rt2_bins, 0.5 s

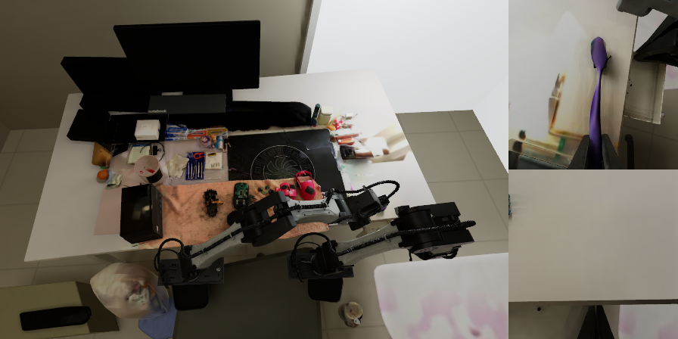R 128 -517 -54, 60 4 -80, 6 -100 -1, 2. L 166 -382 21, 19 -59 -79, -96 -27 -4, 11. Camera -148 12 968, 48 -2 -88, -4 -100 0

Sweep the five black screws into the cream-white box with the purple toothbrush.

0 128 128 128 128 128 128 254 111 120 131 123 127 118 255
